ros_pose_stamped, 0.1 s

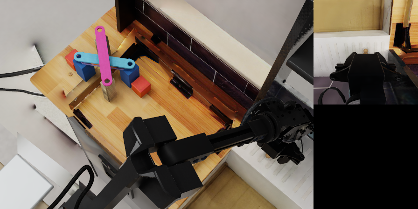R 363 -160 52, 0 0 -100, 10 100 0, 40. Camera 28 -152 857, 30 25 -92, 64 -77 0
pose: {position: {x: 0.3630, y: -0.1604, z: 0.0520}, orientation: {x: 0.049, y: 0.999, z: -0.001, w: 0.001}}
gripper: {position: 0.0396}

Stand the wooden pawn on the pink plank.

pose: {position: {x: 0.3623, y: -0.1607, z: 0.0484}, orientation: {x: 0.045, y: 0.999, z: 0.001, w: 0.002}}
gripper: {position: 0.0401}
